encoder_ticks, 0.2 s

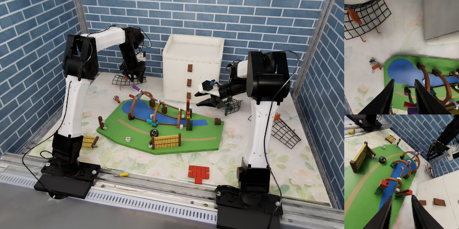R joints 9 109 76 -45 -62 -114, 350 -102 149, -3 89 -46, 79 30 53, 38. L joints -13 123 115 -68 2 -5, 458 200 147, 22 -8 -97, -13 -99 5, 42. Camera -467 -153 704, 77 15 -62, 20 -98 0
2154,3287,2914,1532,1345,754,38,1900,3447,3357,1269,2067,1986,42

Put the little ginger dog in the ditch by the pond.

2110,3373,2952,1292,1251,731,38,1983,3532,3446,1183,2049,1855,43
